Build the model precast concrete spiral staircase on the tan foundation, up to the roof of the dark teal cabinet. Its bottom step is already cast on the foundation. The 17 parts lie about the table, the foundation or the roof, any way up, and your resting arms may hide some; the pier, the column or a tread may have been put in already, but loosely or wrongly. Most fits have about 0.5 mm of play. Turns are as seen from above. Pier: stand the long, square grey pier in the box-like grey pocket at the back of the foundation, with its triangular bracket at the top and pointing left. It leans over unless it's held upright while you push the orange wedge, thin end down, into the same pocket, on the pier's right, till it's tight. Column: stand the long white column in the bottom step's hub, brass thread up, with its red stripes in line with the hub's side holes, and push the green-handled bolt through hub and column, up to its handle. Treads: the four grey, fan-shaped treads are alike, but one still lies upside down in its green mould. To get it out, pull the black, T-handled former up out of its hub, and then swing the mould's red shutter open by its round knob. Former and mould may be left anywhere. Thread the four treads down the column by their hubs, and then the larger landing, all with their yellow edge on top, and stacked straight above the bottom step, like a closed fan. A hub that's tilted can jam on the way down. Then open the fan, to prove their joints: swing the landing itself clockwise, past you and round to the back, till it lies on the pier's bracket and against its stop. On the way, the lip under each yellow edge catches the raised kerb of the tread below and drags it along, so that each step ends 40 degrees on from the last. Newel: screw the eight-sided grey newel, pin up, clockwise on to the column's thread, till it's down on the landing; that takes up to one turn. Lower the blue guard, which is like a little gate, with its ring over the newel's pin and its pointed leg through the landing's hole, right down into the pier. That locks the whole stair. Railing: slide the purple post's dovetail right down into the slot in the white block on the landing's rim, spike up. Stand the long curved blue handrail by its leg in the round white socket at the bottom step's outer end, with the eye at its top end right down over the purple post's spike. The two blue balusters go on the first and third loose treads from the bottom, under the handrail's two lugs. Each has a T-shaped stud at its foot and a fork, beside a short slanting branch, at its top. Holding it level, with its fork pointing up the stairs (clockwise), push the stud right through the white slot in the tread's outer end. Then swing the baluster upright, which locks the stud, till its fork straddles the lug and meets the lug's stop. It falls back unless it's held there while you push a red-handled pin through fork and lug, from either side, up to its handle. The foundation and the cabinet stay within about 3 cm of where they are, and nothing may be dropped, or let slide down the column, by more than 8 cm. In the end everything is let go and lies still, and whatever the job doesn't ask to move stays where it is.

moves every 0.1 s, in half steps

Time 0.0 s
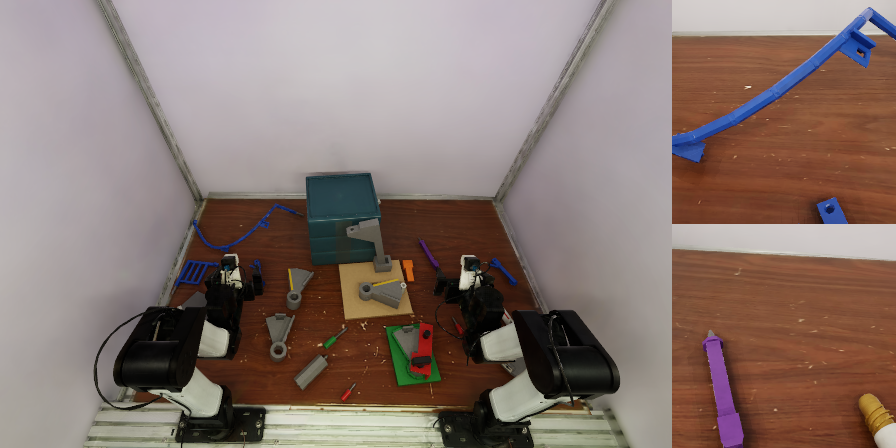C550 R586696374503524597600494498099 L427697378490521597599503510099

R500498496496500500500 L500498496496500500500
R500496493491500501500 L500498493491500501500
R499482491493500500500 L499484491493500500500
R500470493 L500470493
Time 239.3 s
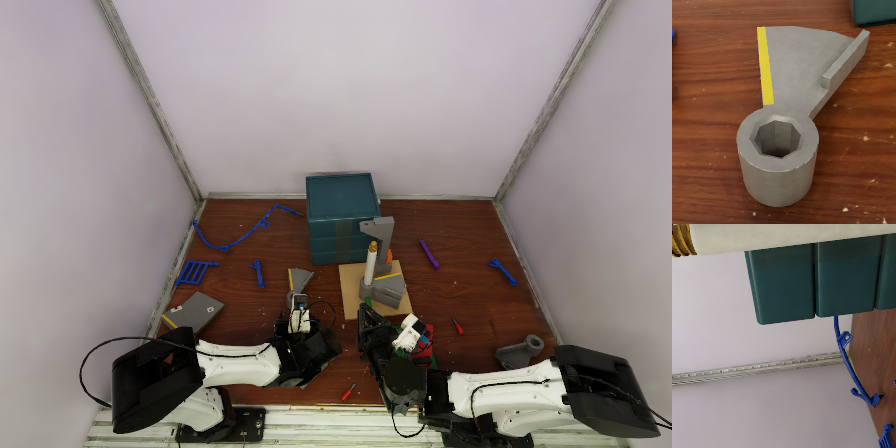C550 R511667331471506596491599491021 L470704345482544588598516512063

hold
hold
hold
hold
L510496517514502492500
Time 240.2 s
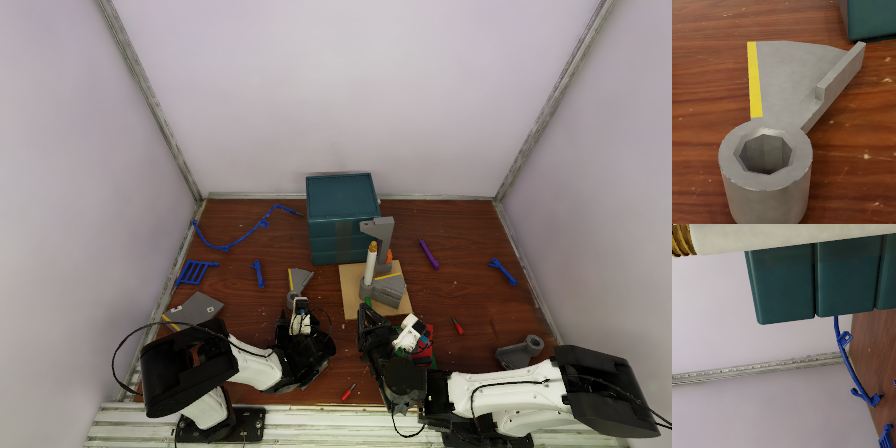C550 R511667331471506596491599491021 L470709349484532593598517511063

L504492561528506492500
L507484557521506489500
L517476539515510486500
L514480531510510489500
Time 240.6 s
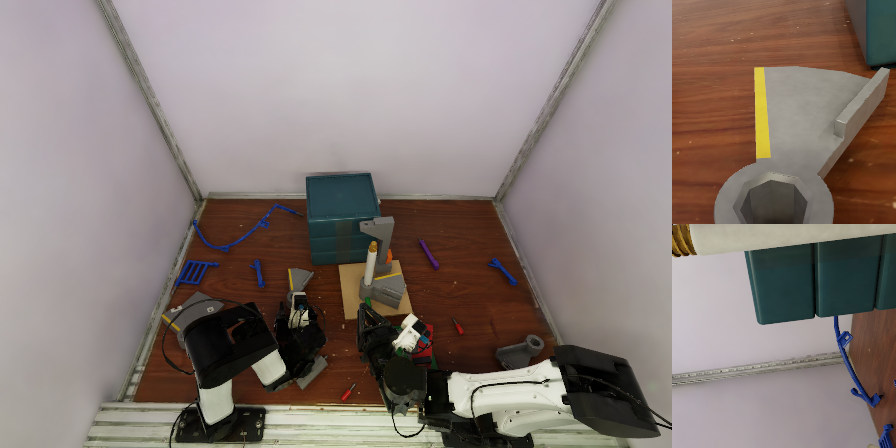C550 R511667331471506596491599491021 L468710357483524596598517513063

L508492525505508492500
L503504524501506497500
L504506521499506498500
L509500518500506496500
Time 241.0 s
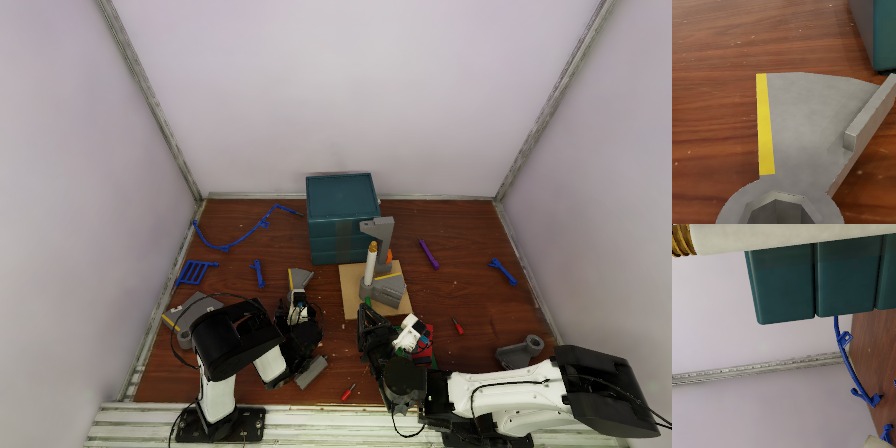C550 R511667331471506596491599491021 L467712359483525595597518513063

L510498520501506494500
L508498521501506494500
L506502522501504494500
L507500519501504494500
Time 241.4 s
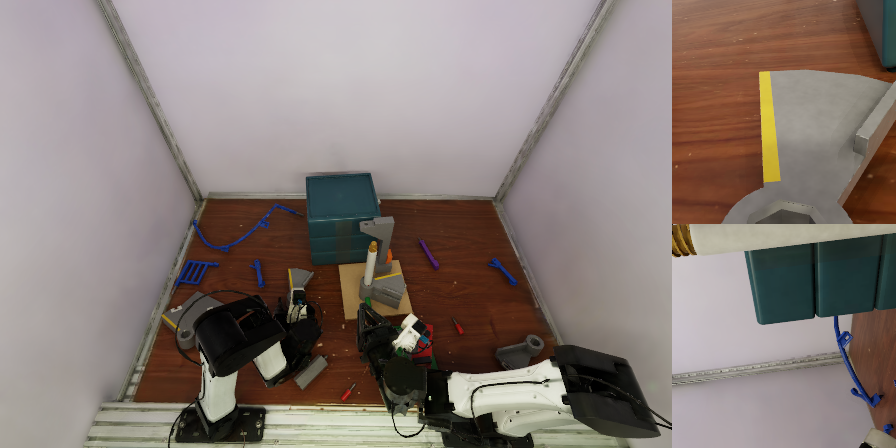C550 R511667331471506596491599491021 L466713360482525595597519514063

L510496517502506492500
L513492513502506492500
L512492512502506492500
L511492510503506493500
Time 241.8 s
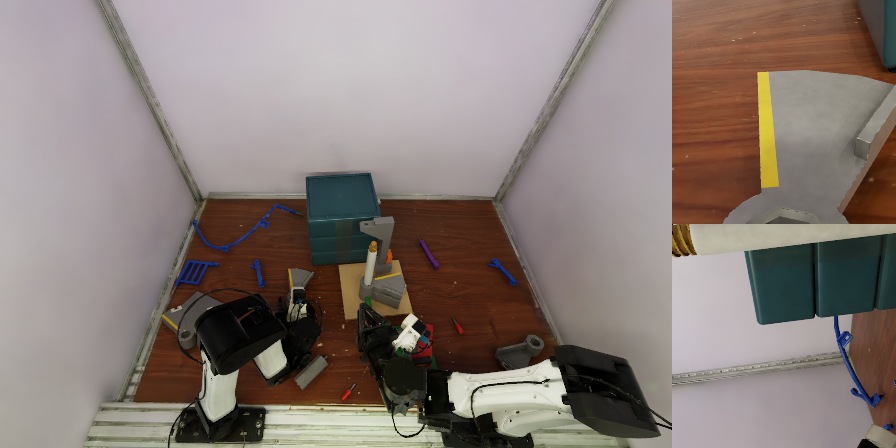C550 R511667331471506596491599491021 L466713361482525595597519513063

L511492510503506493500
L510492508501504494500
L509496506
L505498504
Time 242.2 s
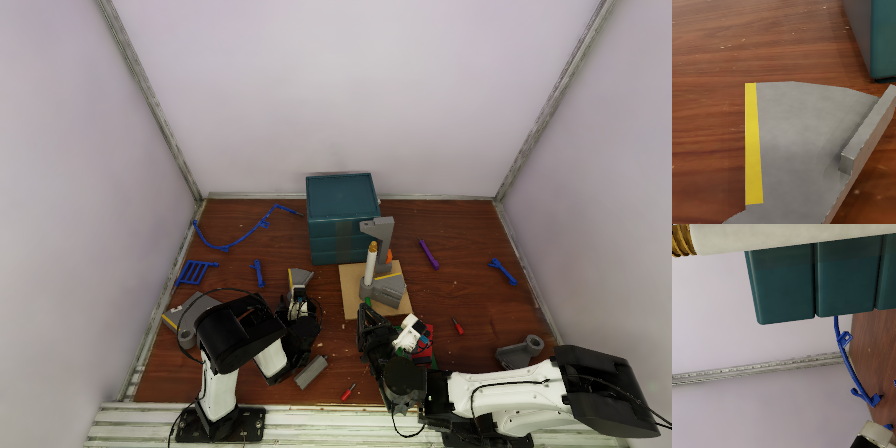C550 R511667331471506596491599491021 L467712362485525596598516511063

hold
hold
hold
hold
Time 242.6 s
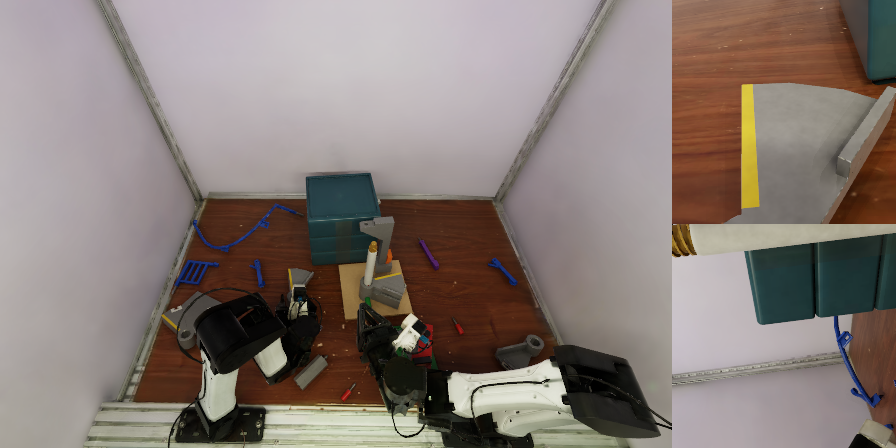C550 R511667331471506596491599491021 L468712362485525596598516511063

L499498498500500500460
L499498498500500500460
L499498498500500500460
L499500498500500500460
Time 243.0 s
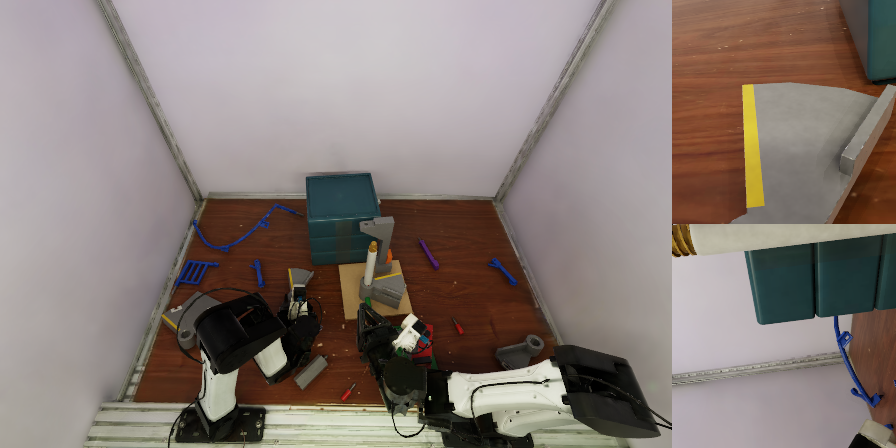C550 R511667331471506596491599491021 L468712362485525596598516511042

L499500498500500500460
L499500498500500500460
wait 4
L495492496498500504490
L494484494495500508490
L496472493495502508490
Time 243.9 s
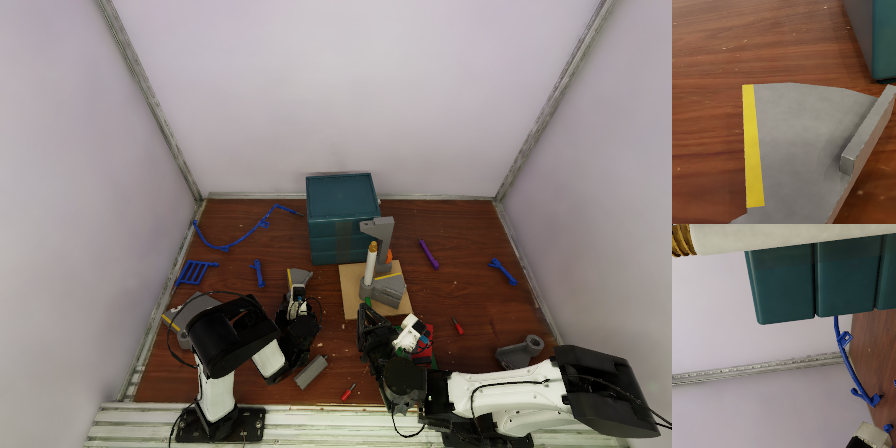C550 R511667331471506596491599491021 L467710362485526595598518511042

L500466493494502506490
L500458481493508507490
L501454471492512510490
L503446463491518508490
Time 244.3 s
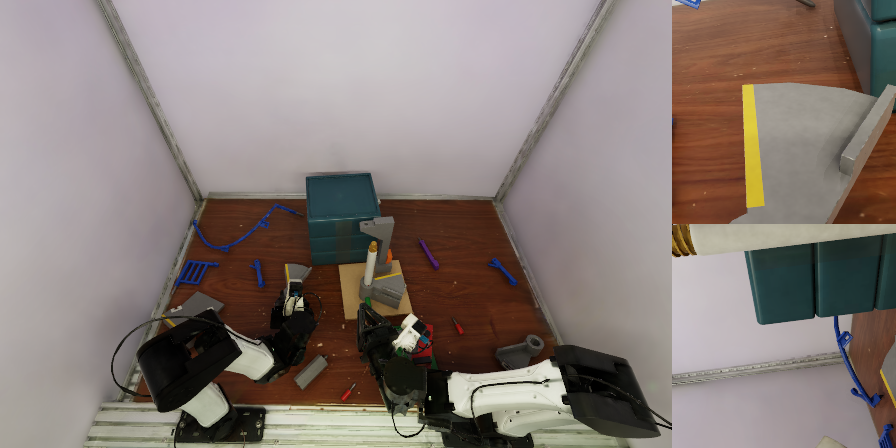C550 R511667331471506596491599491021 L466700360488526596598517508042

L506446456489522509490
L506446456490524511490
L506450456488526512490
L509450457488528512490
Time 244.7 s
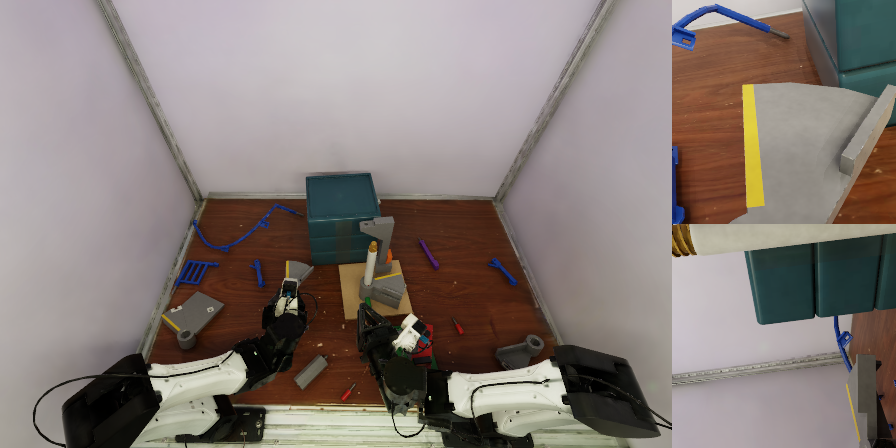C550 R511667331471506596491599491021 L467688353499527596599515497042

L514442458488532512490
L526418458490538506490
L535402457492542502490
L539388457493548500490
